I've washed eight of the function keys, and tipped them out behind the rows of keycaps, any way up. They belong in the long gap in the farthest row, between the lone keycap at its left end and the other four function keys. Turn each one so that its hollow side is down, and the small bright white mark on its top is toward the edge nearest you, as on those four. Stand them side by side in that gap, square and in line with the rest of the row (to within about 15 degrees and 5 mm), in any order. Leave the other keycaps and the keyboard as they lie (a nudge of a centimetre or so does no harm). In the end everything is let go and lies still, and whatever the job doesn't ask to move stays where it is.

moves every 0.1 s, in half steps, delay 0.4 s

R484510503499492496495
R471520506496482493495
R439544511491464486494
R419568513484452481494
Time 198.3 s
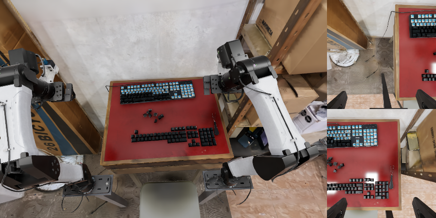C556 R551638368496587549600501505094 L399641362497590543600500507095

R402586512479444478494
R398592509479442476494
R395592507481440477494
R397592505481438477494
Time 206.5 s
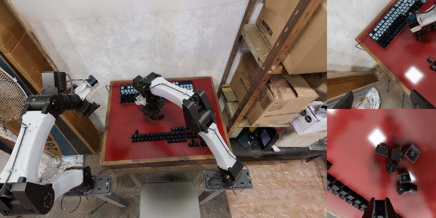C556 R485700373493599488576514564016 L427655368528573563564535431076

R486430511432648516500 L621492530591590526494
R489434517428640515500 L620498528593588524494
R491436516423634514500 L619500524594586521494
R495440515433610512500 L619506520593580517494
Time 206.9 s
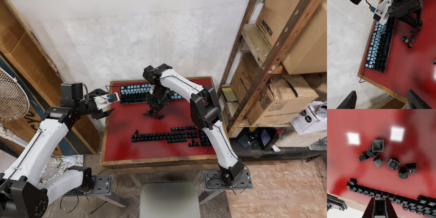C556 R486693375471593478596527491016 L445662371550558564520564426068

R499446513445588509500 L618510516591576514494
R498452509461562508500 L605524513569562508494
R497458505473544508500 L590536512548548506494
R495460505485528507500 L569524508529534502494
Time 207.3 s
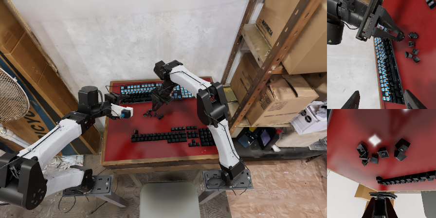C556 R486689378451582472566514426016 L462670375570544556484587453059

R497464505491518506500 L555510507518524498494
R497464505497510505500 L541486510513516495494
R498466502501508504500 L533476512511512494494
R498468502503506504500 L522480508507510494494
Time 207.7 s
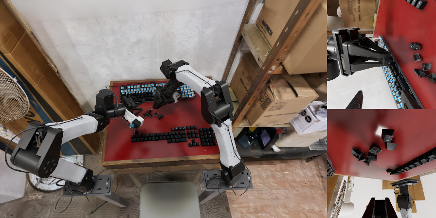C556 R487687378442576471544498410016 L477682376581539544468592478050

R498468502503504505500 L515486503505508495494
R498472500 L510488500503506495494
R500480502 L510488500504506497494
R500492502 L510490500504506497494
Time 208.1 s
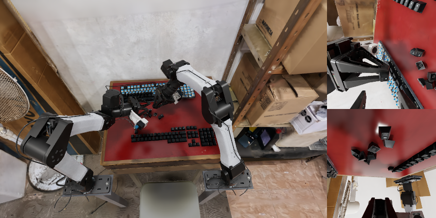C556 R487686379442576471541497409016 L481681378583536542468593483042

L510490500504506497494
L508490498502504498494
L506492499502504498494
L504496499
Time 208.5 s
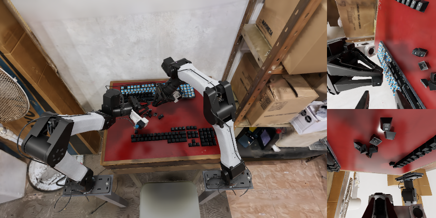C556 R486683379439575473540499408016 L481680378584536542468593484033

hold
hold
hold
hold
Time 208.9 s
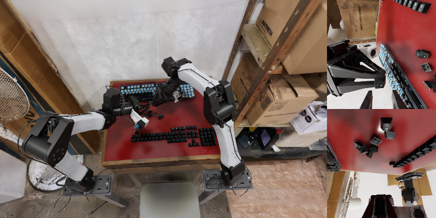C556 R487683379439575473540499408016 L482679378585534540469594486027

L505504505
L512506508498500500500
L512506508
L509502506498500500500
L505502505
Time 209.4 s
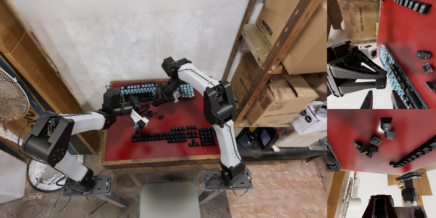C556 R486682379439575473540499408016 L483680378585534540469594486027

L505504505
L505506505496500501500
L507506505
L503502505
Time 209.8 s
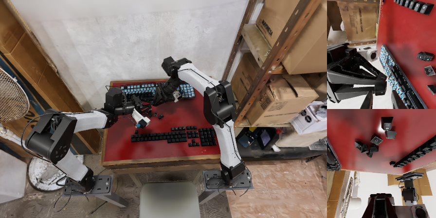C556 R486682379439575473540500408016 L485680379586534539469594486027

L502506500
L500506498
L500506500
L498506500
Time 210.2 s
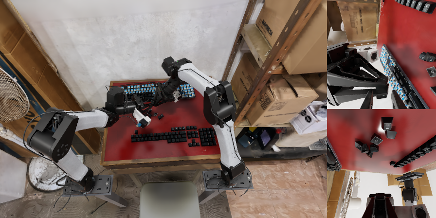C556 R486682379439575473540500408016 L486680380586534538469594487027

L498506500
L498506498
L498506498
L498506498
L498506500
L498504500
L498504500
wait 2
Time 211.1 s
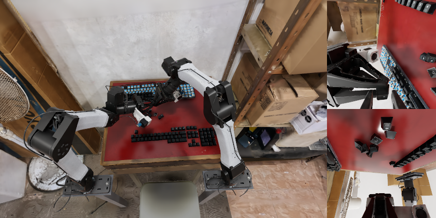C556 R486682379439575473540499408016 L486680380586534538469594486027

hold
L500500500500500500495
L500500500500500500495
L500500500500500500494
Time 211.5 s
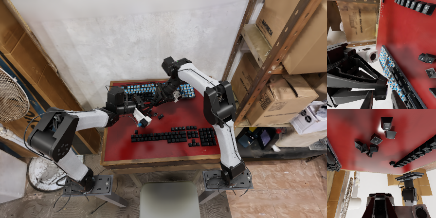C556 R486682379439575473540499408016 L486681379586535538468594485027

L500500500500500500494
L500500500500500500494
L500500500500500500494
L500500500500500500494
L500502500500500500494
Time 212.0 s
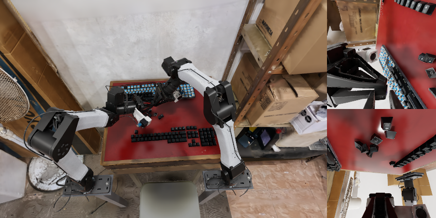C556 R486682379439575473540499408016 L486681379586535538468594485018

L500502500500500500495
L500502500500500500495
L500502500500500500507
hold
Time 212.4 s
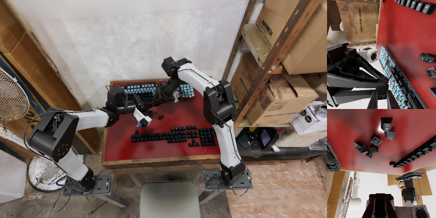C556 R486683379439575473540499408016 L486681379586535538468594485014

hold
hold
R500500500500500500514
R500500500500500500511
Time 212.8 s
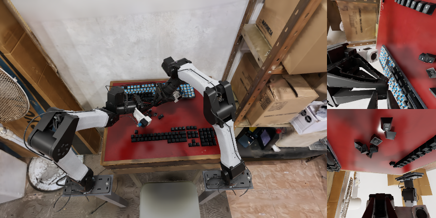C556 R486683379439575473540499408016 L486681379586535538468594485014

R500500498500500500506
L498496500
L498496500
L500496498
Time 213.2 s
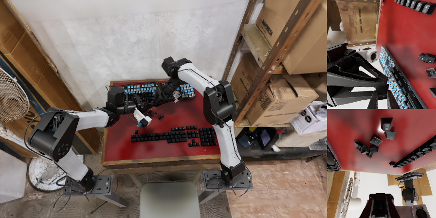C556 R486683379439575473540499408027 L486681380586535538468594484014

L484490491502498500500
L466482485504494499500
L453502469476484505500
L446520464451474510500
L448536456420460519500
L446550448399448527500
L450548445393436534500
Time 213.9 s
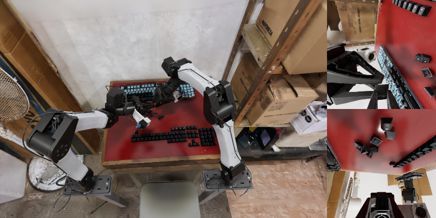C556 R486683379439575473540499408027 L483681377585536539468593482014

L451544441394430540500
L448552435400424549500
L441560433403420557500
L444568436415420565500
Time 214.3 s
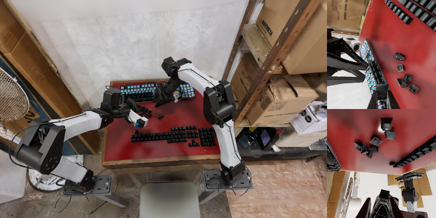C556 R487683379439575473540499408027 L476685372572559537468575442014

L442574438424420569500
L452570447444432565500
L461560459461444557500
L467550470474462542500
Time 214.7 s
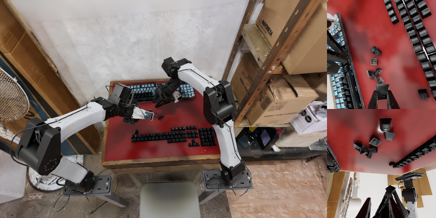C556 R487683379440575473540499408027 L474690366544586525482536408014

L471540477482478530500
L476526483488488519500
L483516489490494512500
L489506494493496507500
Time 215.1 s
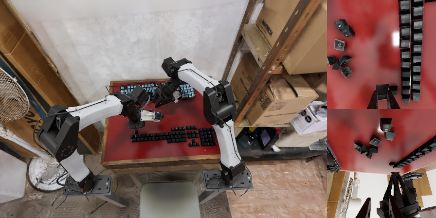C556 R487683379439575473540499408027 L471701360513599511502511401014

L491502496495498505500
L493498495495500505500
L493498495497500505500
L493498495497502505500
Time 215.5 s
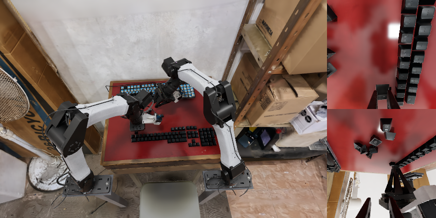C556 R487683379439575473540499408027 L469705358506600507506507400014

L493498493497502505500
L495498495
L495500497
hold
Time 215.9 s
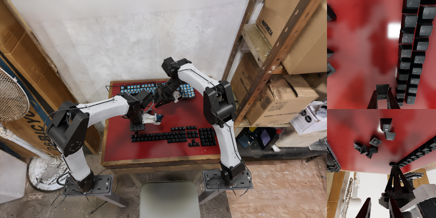C556 R487683379439575473540499408027 L469704358506600507507506400014

hold
hold
hold
hold
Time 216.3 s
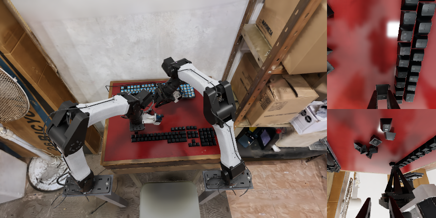C556 R487683379439575473540499408027 L468704358505600506507505400014

L500508498498502502500
L498516498495504503500
L498518498495504503500
L500512500
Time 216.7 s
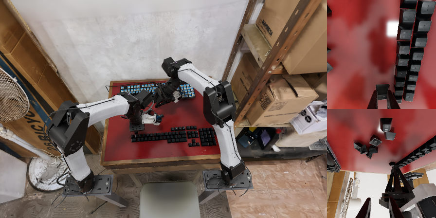C556 R487683379439575473540499408027 L468704357504600505506505400014

L500508500498502500500
L500508502498500500500
L500512500496500503500
L498512500
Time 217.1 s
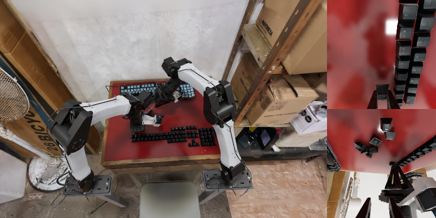C556 R487683379439575473540499408027 L467707357502600503504503400014

L498512500496498503500
L496512499
L498508500
L498504500
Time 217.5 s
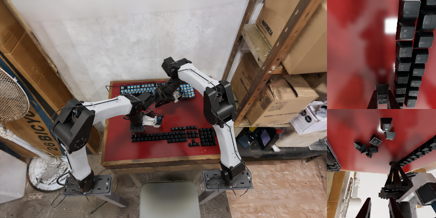C556 R487683379439575473540499408027 L467709357501600501504501400014

hold
hold
hold
hold
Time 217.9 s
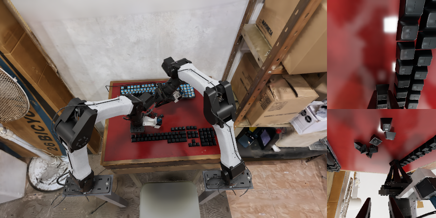C556 R487683379439575473540499408027 L467710356500600500504500400014

hold
hold
L498502500498500500514
L498502500498500500506
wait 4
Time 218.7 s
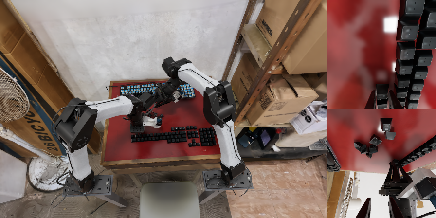C556 R487683379439575473540499408027 L467710356499600500504500400024

hold
R509500502519486504500
R519498504537474509500
R540494506573448516500 L502480502505500495500
R556490515604428519500 L500462502511500492500
R571488518622414518500 L501450504512498489500
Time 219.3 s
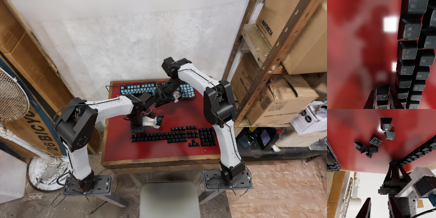C556 R487683378439575473542502409027 L467710357499600500504500400021

R572488522631408512500 L501442504514500487500
R572490522633406503500 L504446507507506494500
R572494522634404497500 L508450511502516500500
R574494523632404487500 L535450540498528502507
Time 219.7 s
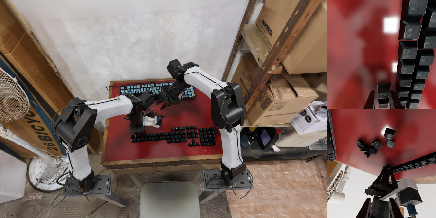C556 R497682375439578486565539435027 L467707358502600504505503400021

R575492525632404479500 L557454566499538504507
R574490523629404471500 L570478582497542507500
R574488521627406463500 L570492582497546507500
R568488521612418460500 L558510566499538506500
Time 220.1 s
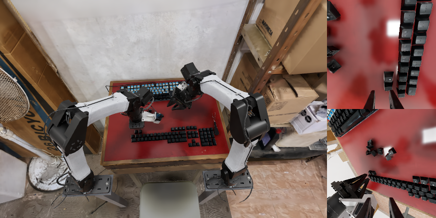C556 R509681373440580504579560490027 L470698362505600507500507400023

R561490520598430461500 L550522555501530504500
R545492521575448468500 L522530520495520507500
R533496522556462474500 L506532501493512507500
R519498521537474482500 L498526488493508507500
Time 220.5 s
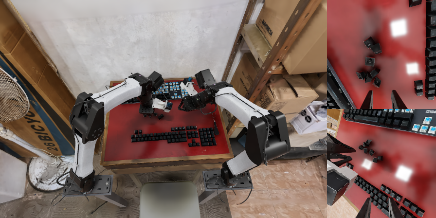C556 R522680372444579525575537554027 L484696379506599508481509402027

R510498520526484486500 L498518490495506505500
R506498519516490490500 L500514492496504503500
R504500518513496493500 L501510494
R503500516509498496500 L501508494
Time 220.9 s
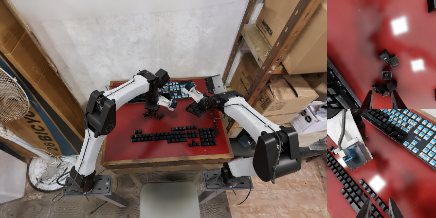C556 R528679372447577535564509577027 L487700382504600506474507404027

R501498516508500498500 L501506494
R501498516508500498500 L501506494
R501500514 L501506494
R502502510 L501506494
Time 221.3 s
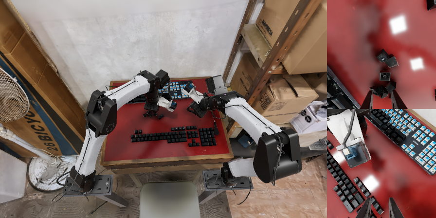C556 R528679372447577537561504579027 L487701382504600505473506404027

R501504506 L501506496
R500504502 L499506496
R500506500 L499506496
R500506498 L500504498
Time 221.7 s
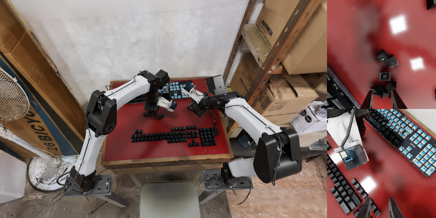C556 R528678374448576540561500580027 L487701382504600505472506404027

R500504498
hold
hold
hold
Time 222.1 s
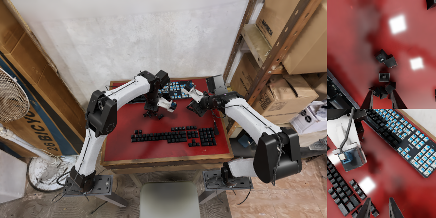C556 R529678375448575540561500579027 L486702382503600505472505404027

hold
L502508498498500502500
L501518496496500503500
L501526496495500505500
L502528498495500505500
L502518500
L503506504
